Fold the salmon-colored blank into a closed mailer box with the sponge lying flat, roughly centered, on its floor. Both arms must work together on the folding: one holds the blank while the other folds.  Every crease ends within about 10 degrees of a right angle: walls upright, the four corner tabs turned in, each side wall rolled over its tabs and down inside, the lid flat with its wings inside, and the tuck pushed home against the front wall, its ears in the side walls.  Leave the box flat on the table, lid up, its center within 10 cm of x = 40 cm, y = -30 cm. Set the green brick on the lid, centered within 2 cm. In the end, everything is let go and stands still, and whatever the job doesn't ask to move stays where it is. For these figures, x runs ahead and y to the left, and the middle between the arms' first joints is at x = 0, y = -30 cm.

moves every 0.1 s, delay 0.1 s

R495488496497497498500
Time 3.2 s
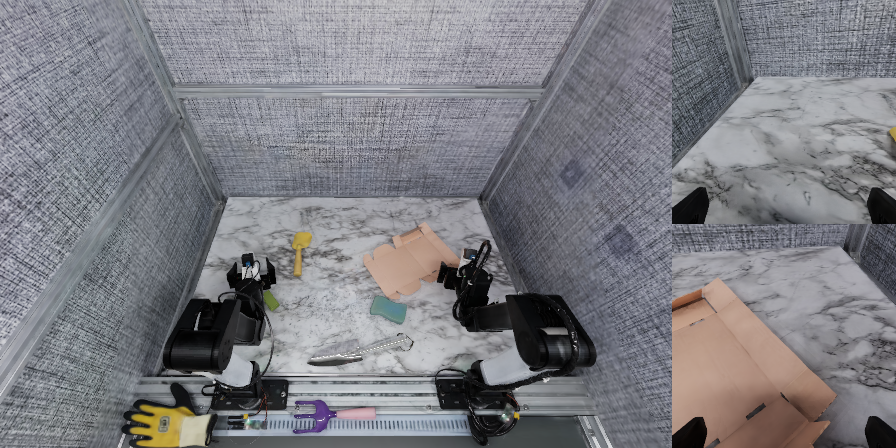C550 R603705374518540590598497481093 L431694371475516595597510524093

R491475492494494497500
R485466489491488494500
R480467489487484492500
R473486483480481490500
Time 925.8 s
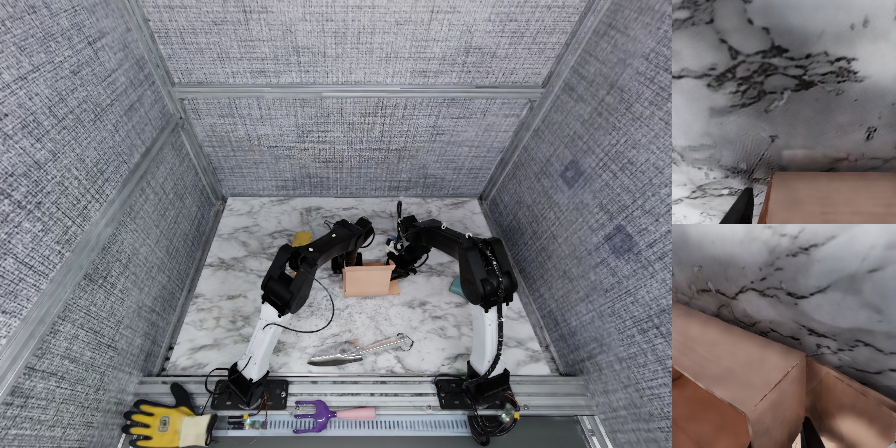C550 R543716366448584481584554506018 L508719372498600507600502500040

R510490494 L498512499498500502500
R509490494 L497512498497500502500
R509490494 L497512498497500502500
R508491494 L497512498497500502500
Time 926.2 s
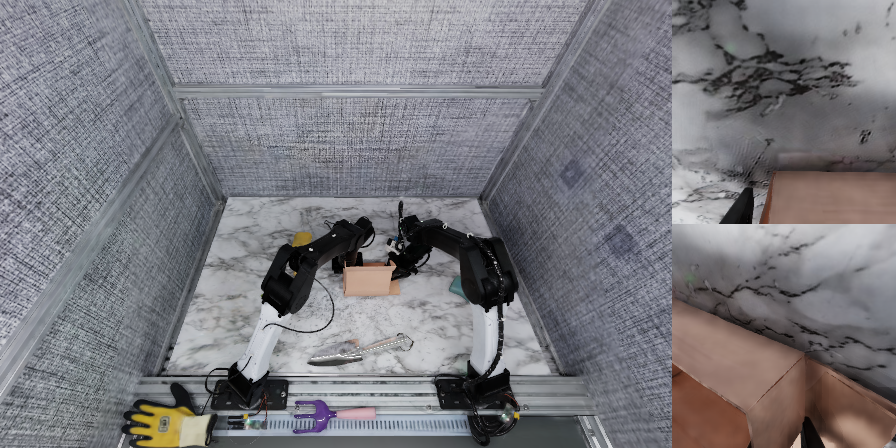C550 R543716366448583482584554507018 L508719373498600508600502500040

R507491494 L496512498497500502500
R505494495 L496512497497500503500
R502499497 L496512497497500503500
R499504498 L496512497497500503500
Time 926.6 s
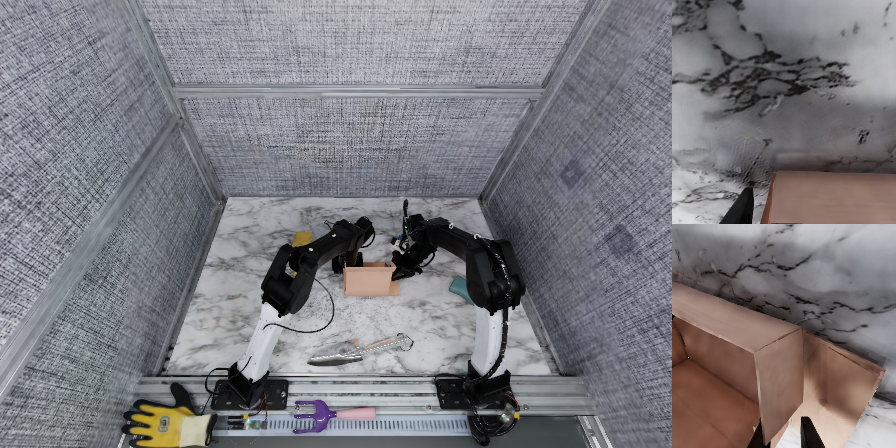C550 R546712364448583482584554506018 L508719373498600508600502500040

R496504499 L496512498497500503500
R492504500 L496512498497500503500
R490502502 L496512498497500503500
R487500502 L496512498497500503500
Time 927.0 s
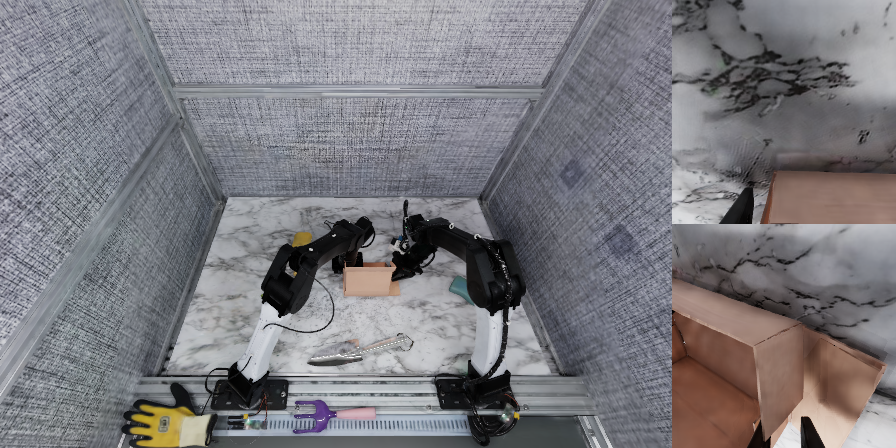C550 R545713364448583481584554506018 L508719373498600508600502500040

R489496504501501498500 L496512498497500503500
R492491507501501496500 L496512498497500503500
R496485513502502491500 L496512497497500503500
R498480516503502487500 L496512497498500502500
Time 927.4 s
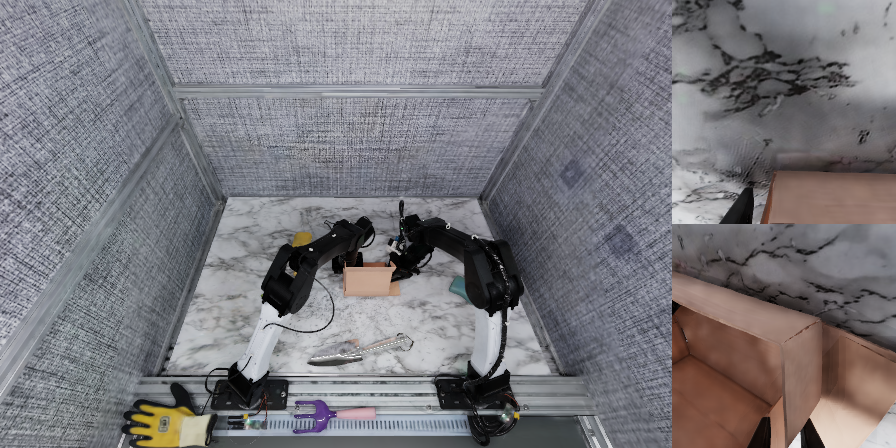C550 R543710364451585481586551506018 L508719373498600507600502500040

R500482517502501483500 L496512497497500503500
R503487516500502480500 L496512498497500503500
R505497513498502481500 L496512498497500503500
R506508509496503482500 L496512498497500503500
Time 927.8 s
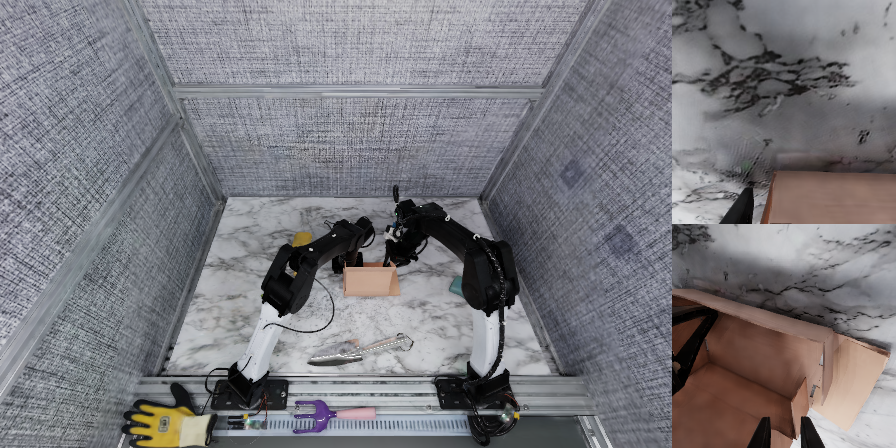C550 R542701371462592487592539510018 L508719373498600507600502500040

R506513505495503483500 L496512497498500502500
R504513505497502486500 L496512497498500502500
R502510504498502491500 L496512497497500503500
R501509503498502494500 L496512498497500503500
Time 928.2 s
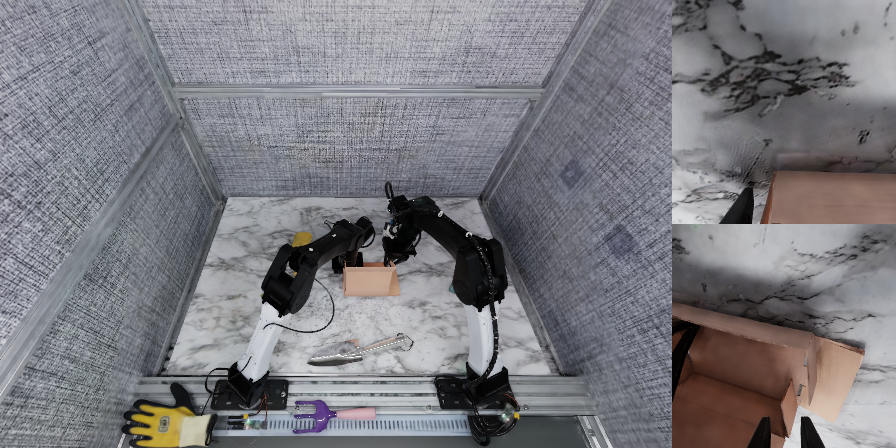C550 R543702371473595485596528509018 L508719373498600507600502500040

R500509504499502496500 L496512498498500502500
R499509505499502497500 L496512498498500502500
R498510505499501497500 L496512497497500503500
R498508504 L496512497497500503500
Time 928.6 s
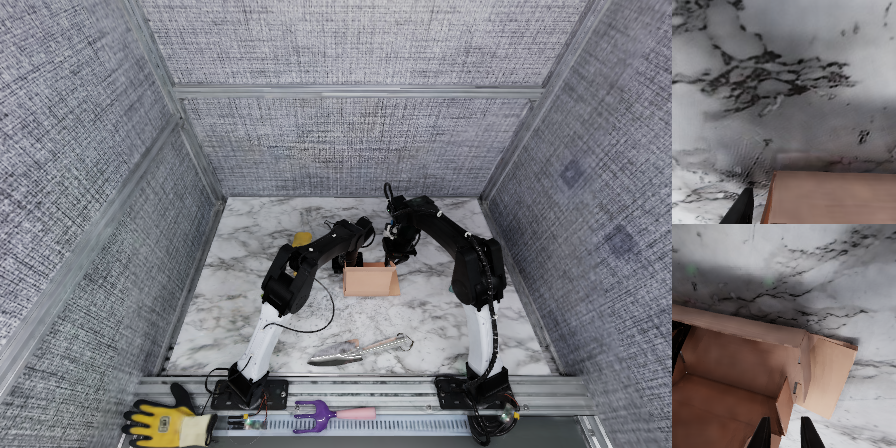C550 R544703372475596484596526507018 L508719373498600507600502500040

R498505502 L496512498498500502500
L496512497498500502500
L496512497497500503500
L496512497497500503500
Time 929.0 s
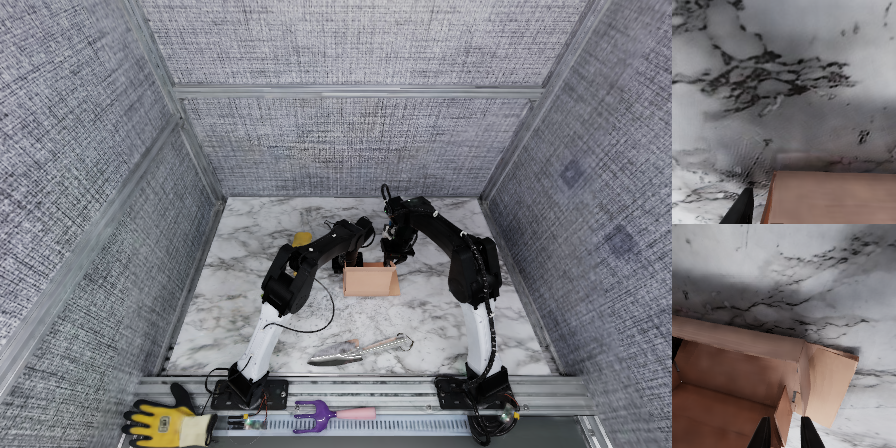C550 R543704372477596484597524507018 L508719373498600507600502500040

L496512497497500503500
L496512497498500502500
L496512497498500502500
L496512497497500503500
L496512497497500503500
R502501498500504498514 L497512498497500503500
R504503496501507496514 L498512499498500502500
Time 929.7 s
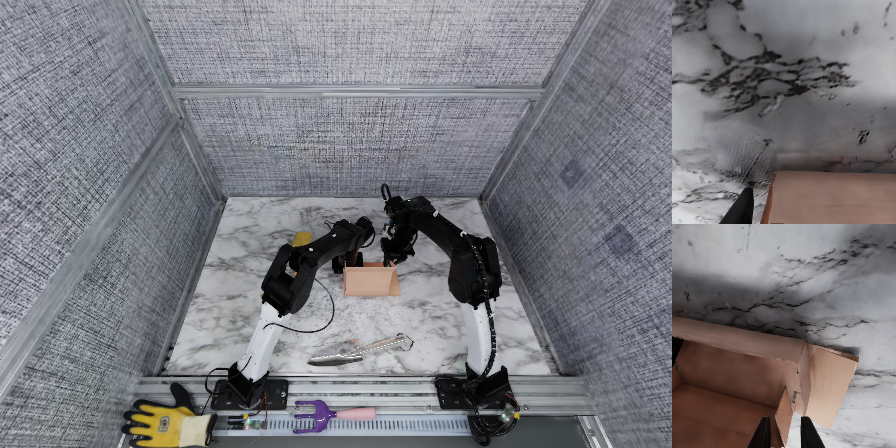C550 R543704372477596484597524506023 L508719373498600507600502500040

R506504494501506492528 L498512499501500503500
R508503492501504488520 L498512499504500503500
R509500494503502486531 L498512499507500503500
R511501494503502484521 L498512500509499503500
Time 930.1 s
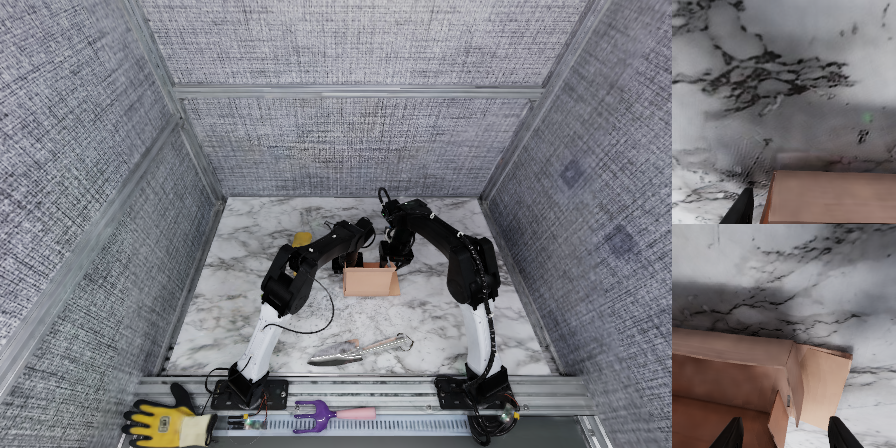C550 R544707371485598485599515503059 L508719373498599511600502500040

R510507495502502486512 L497512500510499503500
R509513496501502488500 L497512500510499502500
R508519496500502491500 L498512501506500502500
R507524495499501494500 L499513501502500502500
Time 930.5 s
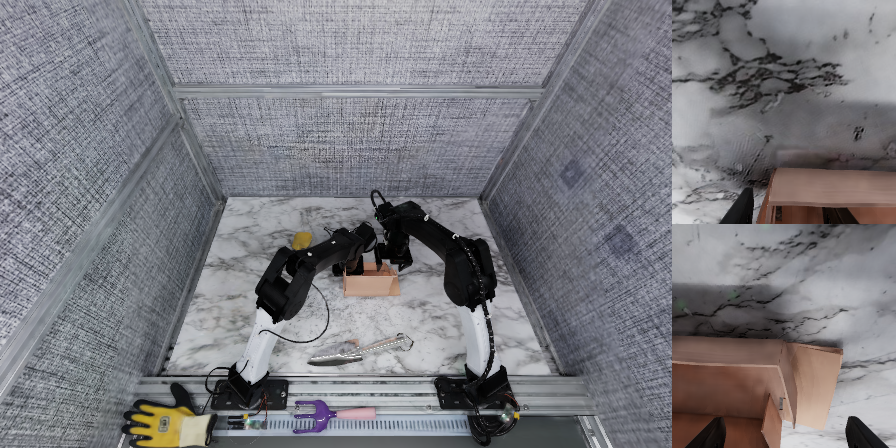C550 R545708370495599487600505502070 L508719373497597523600502501040

R507523495499501496500 L499513501
R505520495 L498513501
R503515495 L498513501
R503513494 L499513501
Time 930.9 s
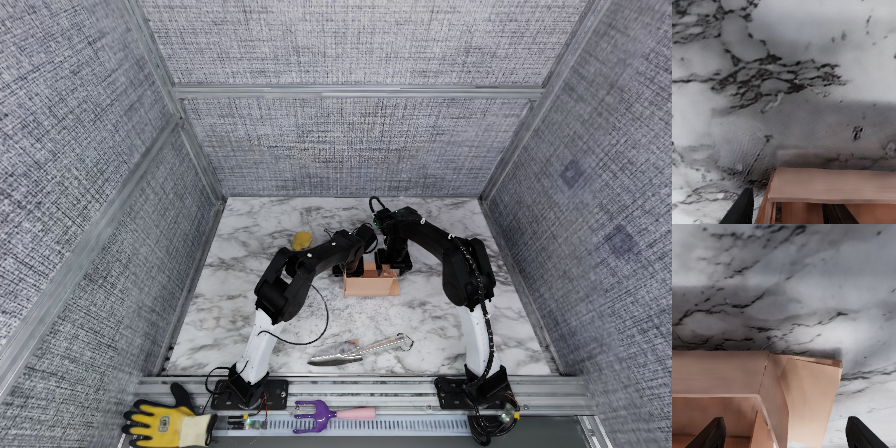C550 R546714368498599486600502501070 L508719373497597523600503501040

R502509493 L498513501
R502506492 L499513501
R502502493 L498513501
R503498494 L499513501
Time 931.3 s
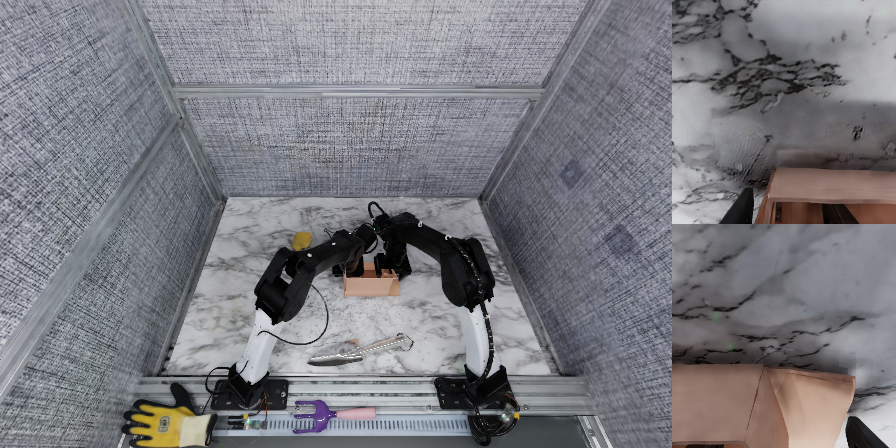C550 R546718366499599484600501502070 L508719373497597523600503501040

R503495495 L498513501
R503495495 L499513501
R503495495 L498513501
R503494496 L498513501
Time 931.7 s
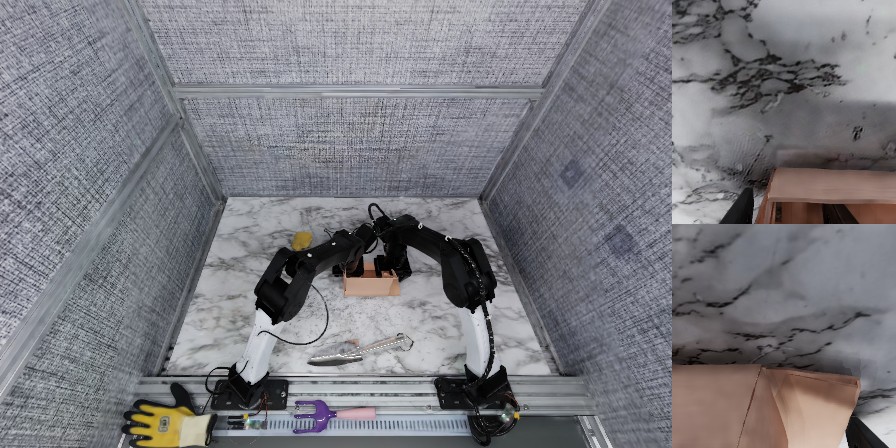C550 R546718366498599485600502501070 L508719373497597523600503501040

R503494495 L499513501
R503494495 L499513501
R503495496 L498513501
R502495497 L498513501
R501495500 L498513501
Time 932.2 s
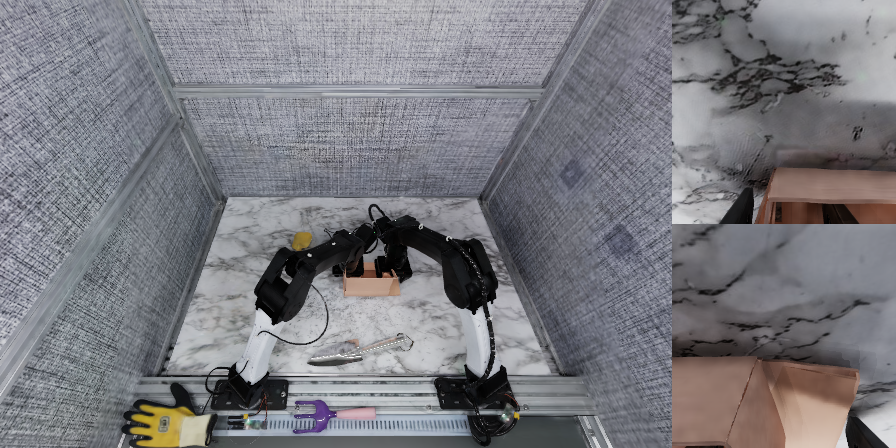C550 R546718364499599485600501501070 L508719373497597523600503501040

R501496501 L499513501
R501497501 L498513501
L498513501
L499513501
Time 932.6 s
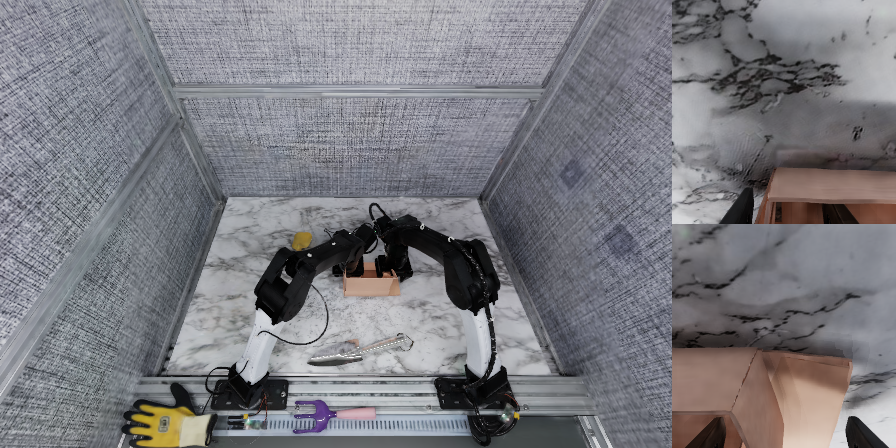C550 R547717365499599487600501501070 L508719373497597523600503501040

L498513501
L499513501
L499513501
R504501499 L498513501
R508501499 L498513501
R511500500 L498513501
R511499501 L498513501
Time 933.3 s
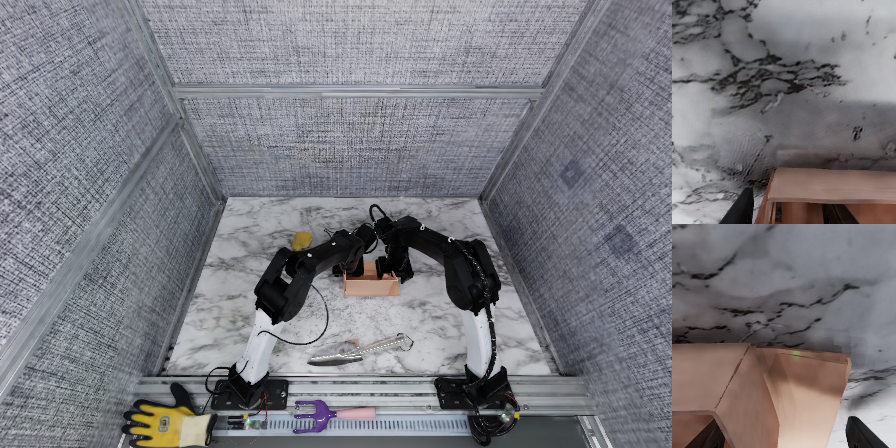C550 R548717363499599485600501501070 L508719373497597523600503501040

R509499503 L498513501
R508499503 L498513501
R508499502 L499513501
R506499502 L498513501
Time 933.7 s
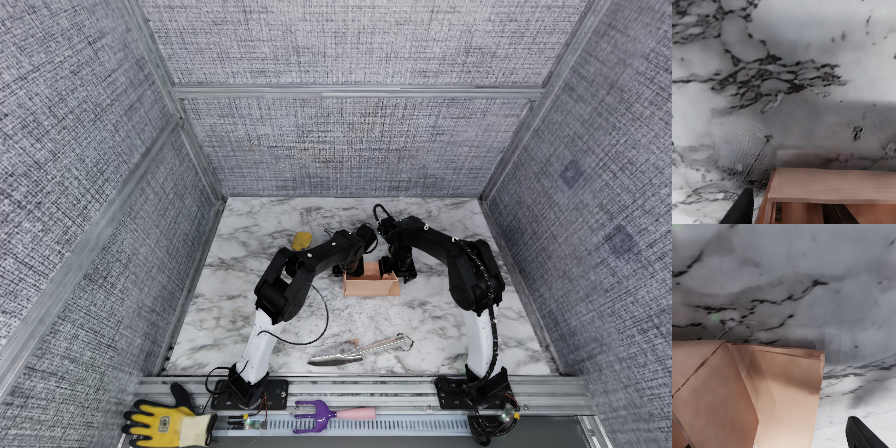C550 R550717363499599486600501500070 L508719373497597523600503501040

R508498502 L499513501
R508498502 L498513501
R508498501 L498513501
R508498501 L498513501
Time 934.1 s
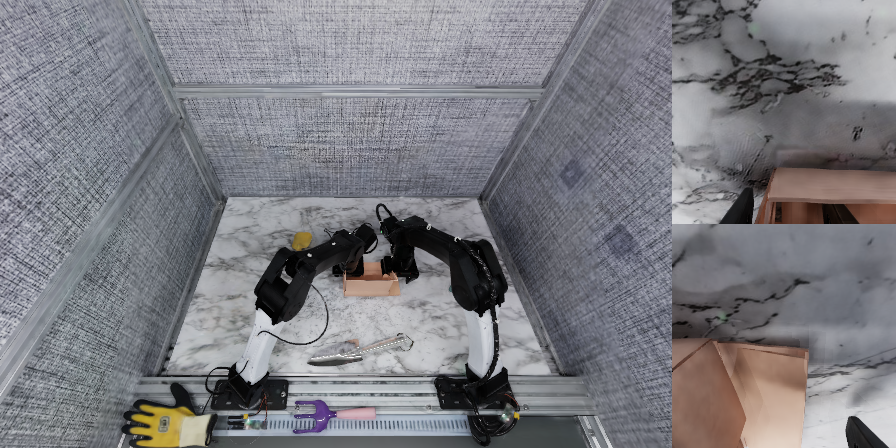C550 R552717363499599486600501500070 L508719373497597523600503501040

R505498501 L498513501
R503499501 L498513501
R502500501 L499513501
R502500501 L498513501
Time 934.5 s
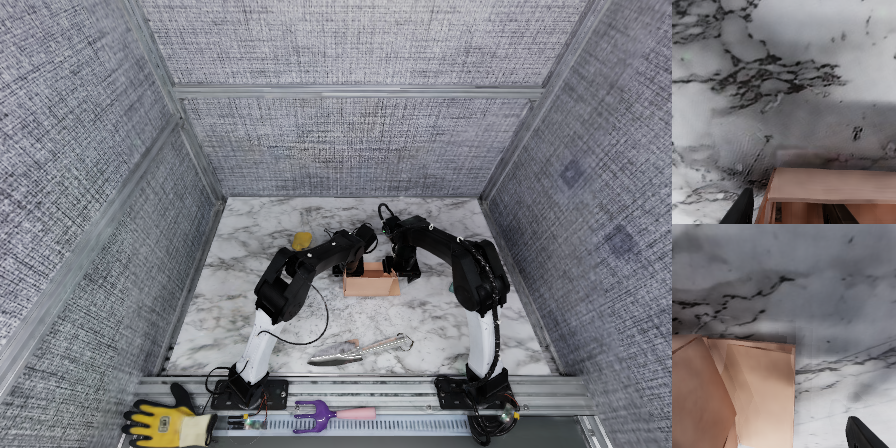C550 R553716363499599486600501501070 L508719373497597523600503501040

R502500502 L498513501
R502500502 L498513501
R502500501 L498513501
L498513501
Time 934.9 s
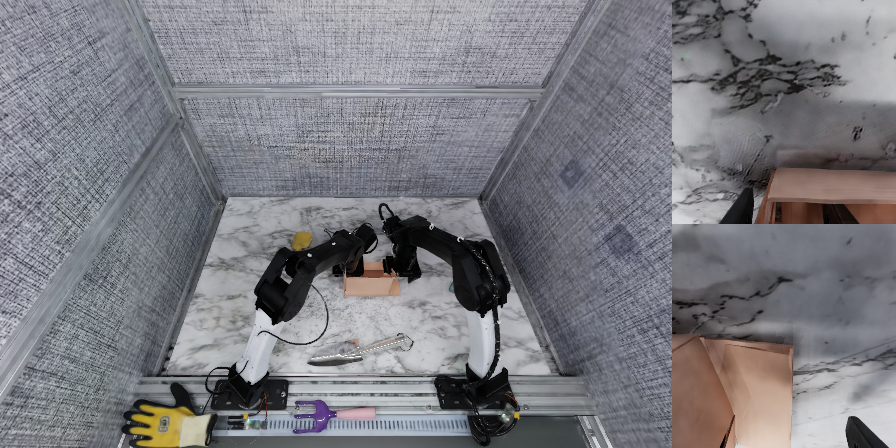C550 R553716363499599486600501502070 L508719373497597523600503501040

L498513501
L498513501
L498513501
L499513501
L498513501
L498513501
L498513501
L498513501
L498513501
L499513501
L499513501
L498513501
L498513501
L498513501
L498513501
R497500500 L498513501
R495500500 L498513501
R492500500 L498513501
R491500501 L498513501
R492500501 L498513501
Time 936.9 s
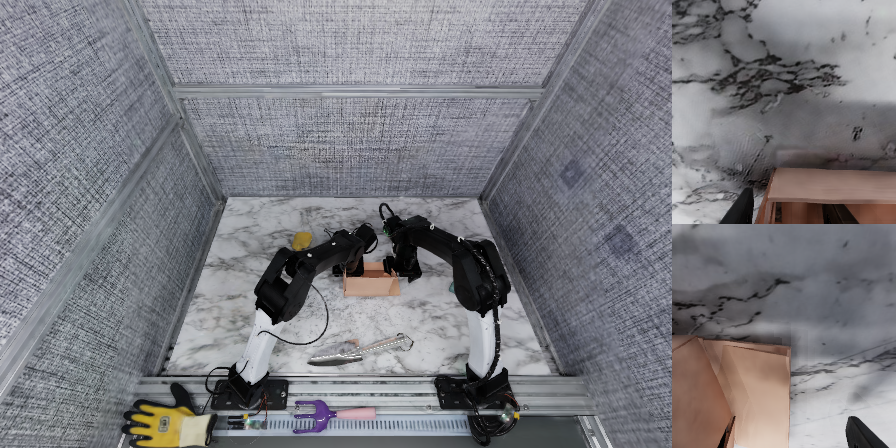C550 R553716364499599486600501501070 L508719373497597523600503501040

R492500502 L498513501
R493499502 L499513501
R494499502 L498513501
R494500502 L498513501
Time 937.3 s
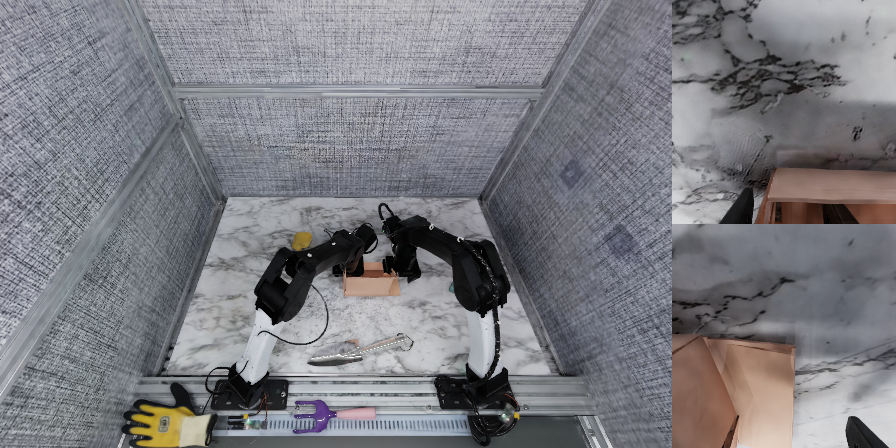C550 R553716363499599487600501501070 L508719373497597523600503501040

R494500502 L499513501
R495501501 L498513501
R498503499 L498513501
R500505498 L498513501
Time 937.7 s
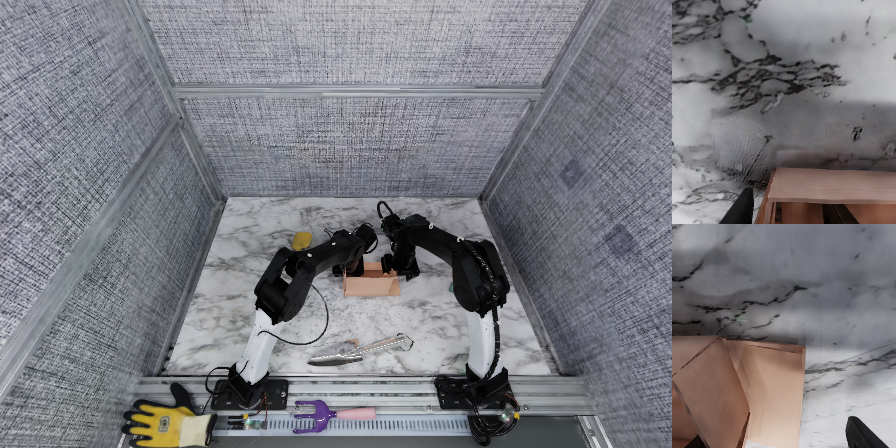C550 R551715364498599488600502501070 L509719373497597523600503501040

R501505498 L498513501
R500505498 L498513501
R500504499 L498513501
R500502499 L498513501
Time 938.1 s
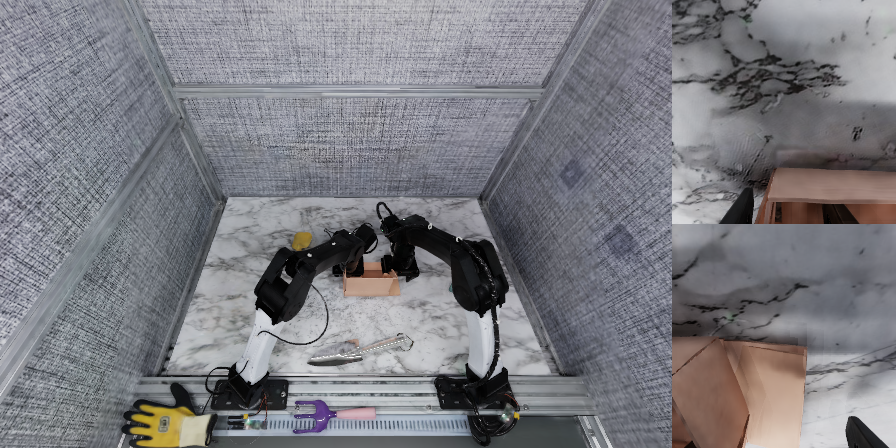C550 R551716364499599487600501501070 L509719373497597523600503501040

L498513501
L498513501
L498513501
L498513501
R495498499500500503491 L498513501
R491497499500500506491 L498513501
R488493498500500510482 L498513501
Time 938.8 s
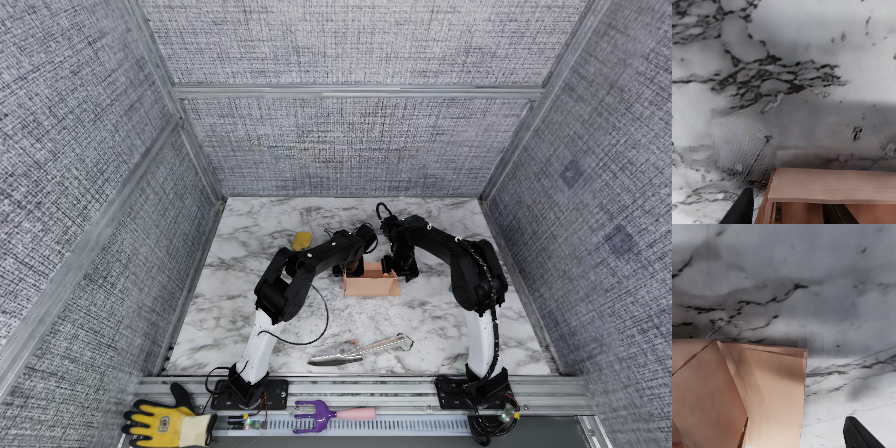C550 R551716364498599486600502501063 L509719373497597523600503501040

R485489498500500513487 L498513500
R485490498500500516477 L498513501
R485491499501500518483 L498513501
R486492499502499517479 L498513501
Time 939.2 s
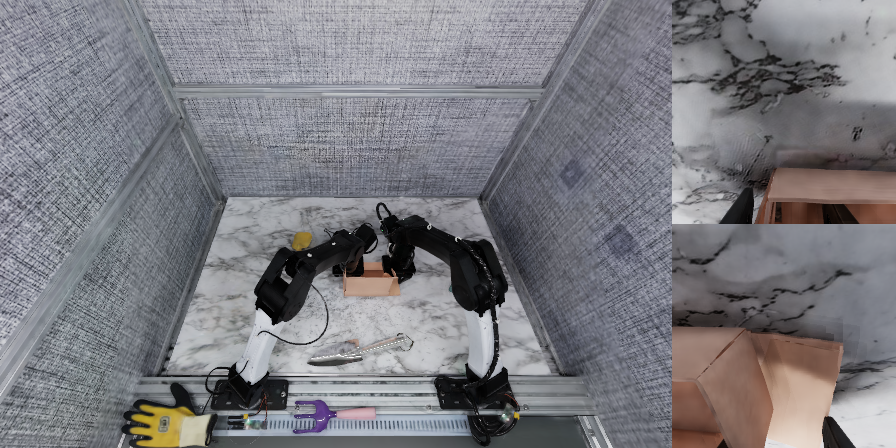C550 R548716363490598483599510500035 L508719373497597523600503501040

R482492499503499518487 L498513500
R480491500503498516489 L498513501
R475490500503497515495 L499513501
R472489500503497514500 L499513500
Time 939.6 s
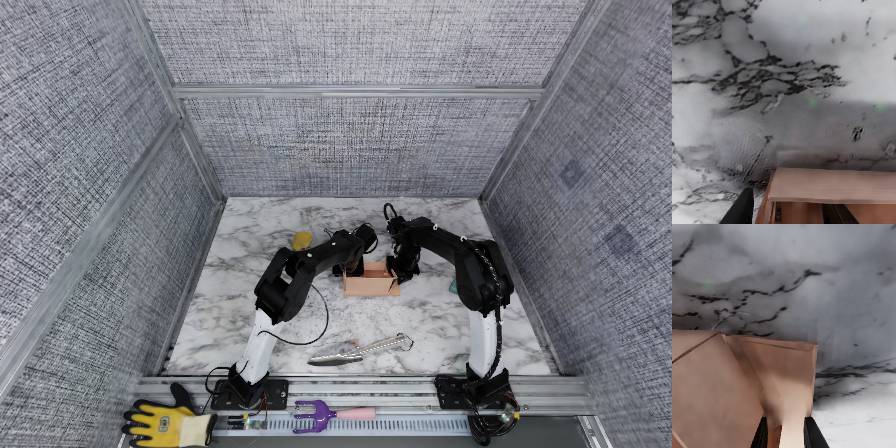C550 R550717363486598484599514498019 L508719373497597523600503501040

R469489500503497514500 L499513500
R470489500503497514500 L499513500
R470489501503497514500 L499513500
R471489501503498514500 L500513499
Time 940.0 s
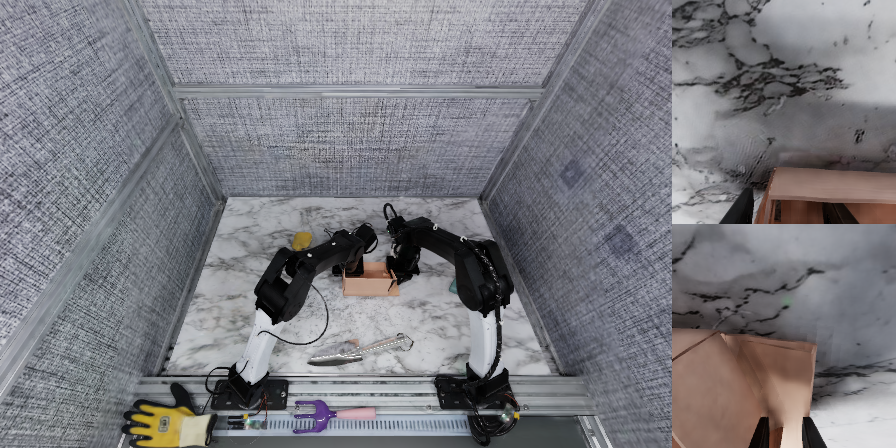C550 R550717362486598483599514498019 L508719373496597524600504501040

R471489501503498514500 L500513499
R471489501503498514500 L500513499
R472489501503498514500 L500513499
R473490501503498513500 L501514498
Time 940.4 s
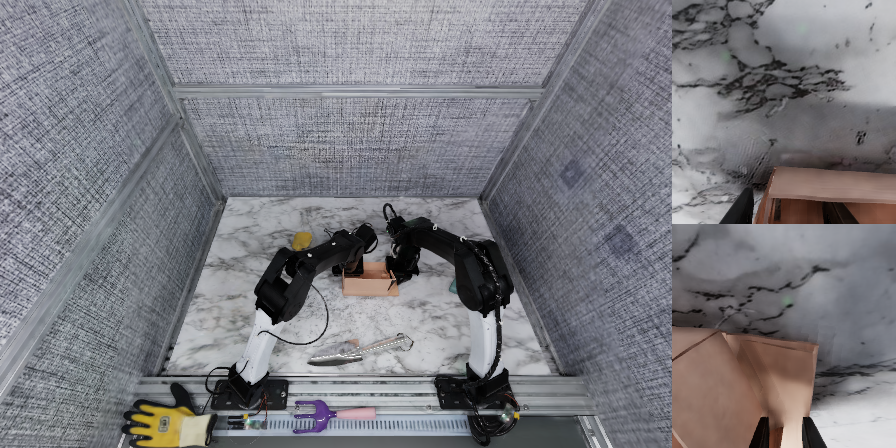C550 R549717362485598483599515498019 L508719374495597525600504501040

R474490502503498513500 L501514498
R477491503503498512500 L502514497497500499500
R480493504502499511500 L503514496496500499500
R483494504502499510500 L504514495496500498500
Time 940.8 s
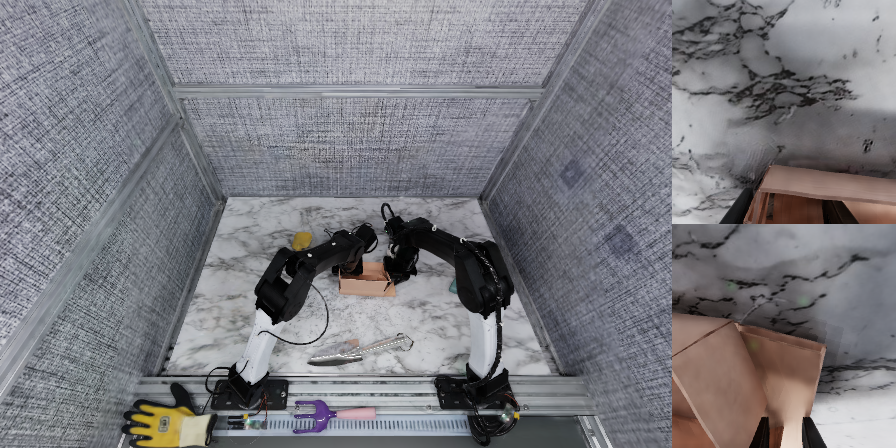C550 R547716361482597484598518500019 L507718375493596527600507502040

R484494504502500509500 L504514494495501498500
R486495505502500508500 L505514494495501498500
R487495505502499507500 L505514493495501497500
R488496505502499507500 L506514493494501497500
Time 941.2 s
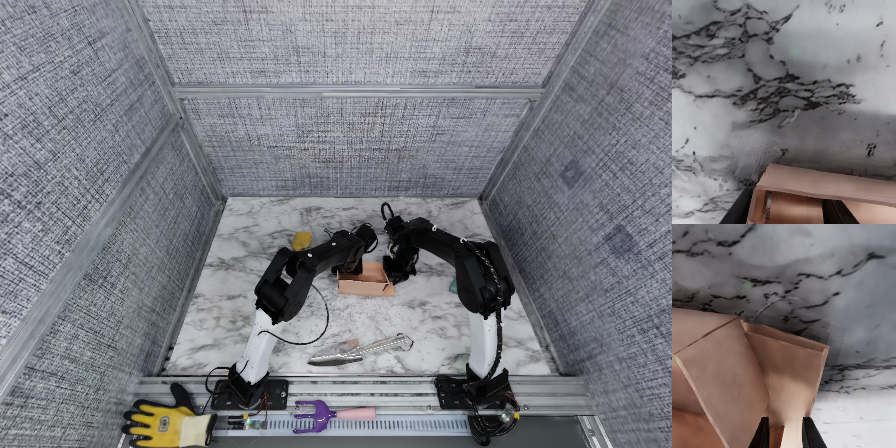C550 R546715361480597484598520499019 L506718375492596528600507502040

R488496505502499507500 L506514493494501497500
R489496505502499507500 L506514493494501497500
R489496505502499506500 L506514492494501497500
R489496505503499506500 L506514492494501497500
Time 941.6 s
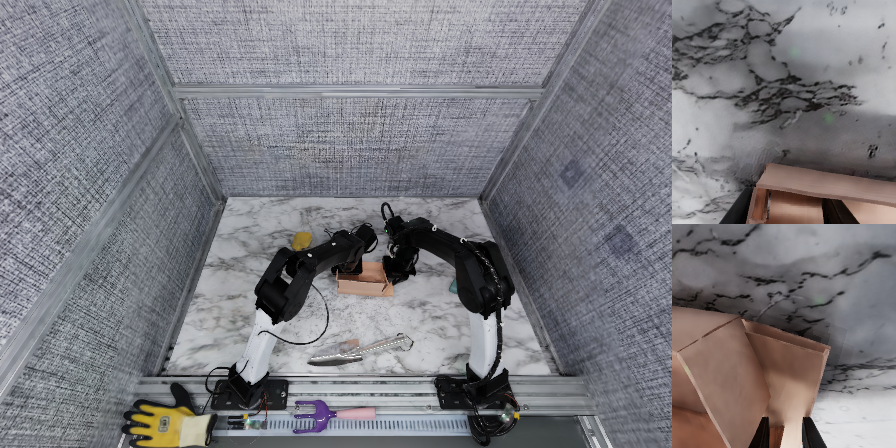C550 R545715361479596484598521499019 L506718375492596528600508503040

R490497505503499506500 L507514492494501497500
R491497505503499505500 L507514492494501497500
R491497505502499505500 L507514492494502496500
R492498505502499504500 L507515491493502496500
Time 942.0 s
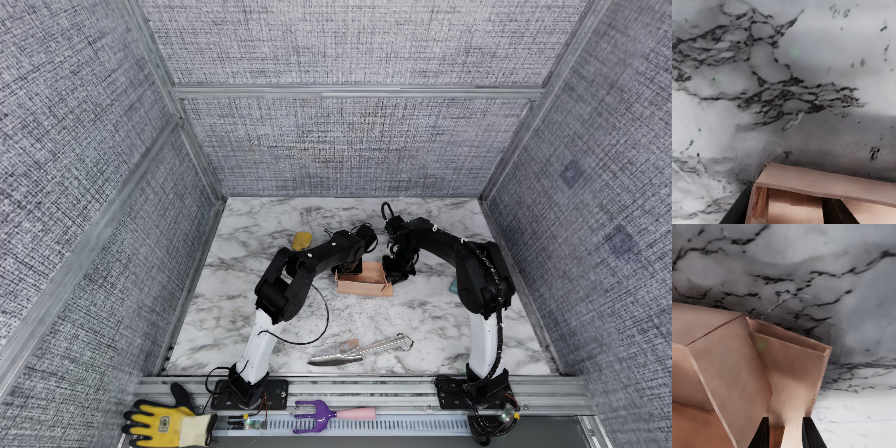C550 R545715361478596484597522499019 L506718376491595529600508503040

R493499505502499504500 L507515491493502496500
R493499505502499504500 L507514491493502496500
R493499505502499503500 L508515491493502496500
R494499505502499503500 L508514491493502496500
R494499505502499503500 L508514491493502496500
R494499505502499503500 L508514491493502496500
R494499505502499503500 L508514491493502496500
R494499505502499503500 L508514491493502496500
R494499505502499503500 L508514491493502496500
R494499505502499503500 L508514491493502496500
R496498504502499503500 L506514492493502496500
R499497502502499503500 L505514494493502496500
R499497502502499503500 L505514494493502496500
R500496501502499503500 L504514495493502496500
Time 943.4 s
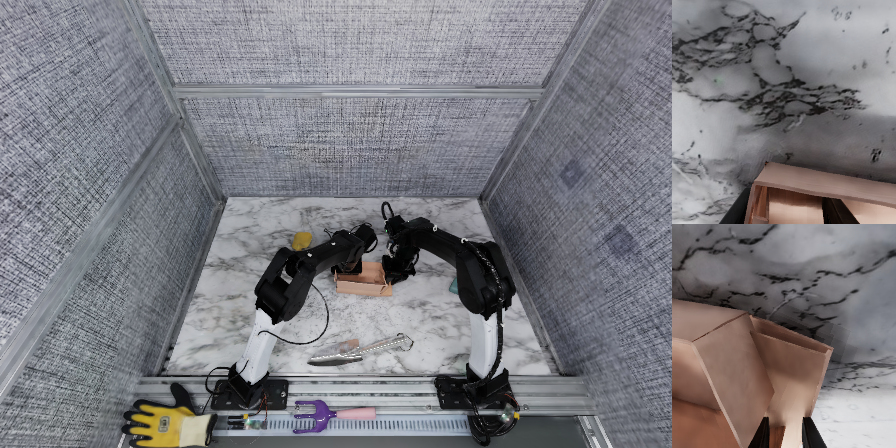C550 R544714361476596485597524500019 L506718376491595529600508503040

R502495500 L504513496493502496500
R503497500 L505513496493503496500
R504498500 L505513496493503496500
R507502500 L505513496494503497500
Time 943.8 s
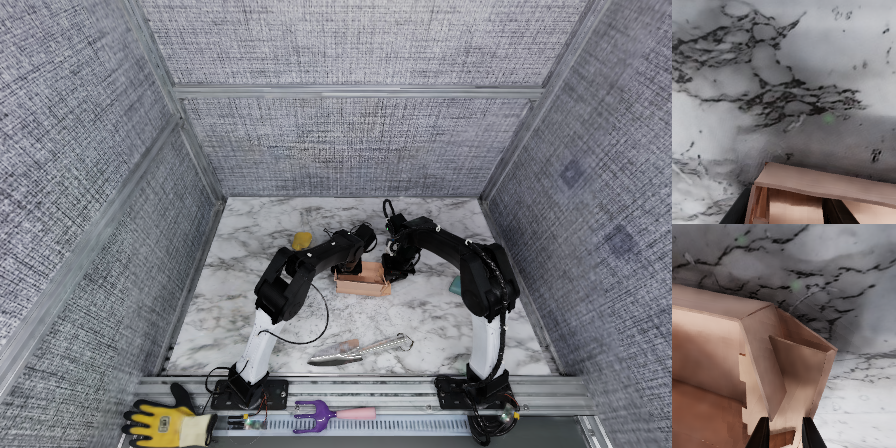C550 R542711362471595486596529500019 L506718376492596528600507503040

R509504499499500496500 L505513496494502497500
R510505499499500496500 L504513495494502497500
R510506499499500495500 L505513495494502497500
R510506499499500495500 L505513495494502497500
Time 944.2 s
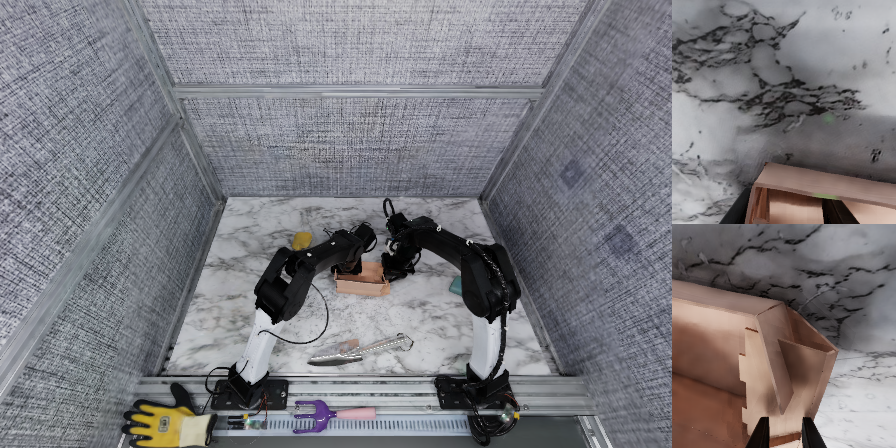C550 R542711362470594487595530500019 L506718376492596528600507503040

R511506499499500495500 L505513496494502497500
R511506499499500495500 L505513495494502497500
R511506499499500495500 L504513496494502497500
R510506499499500495500 L505513495494502497500
R510506499499500495500 L505513495494502497500
R510506499499500495500 L505513495494502497500
R509506499499501495500 L504513495494502497500
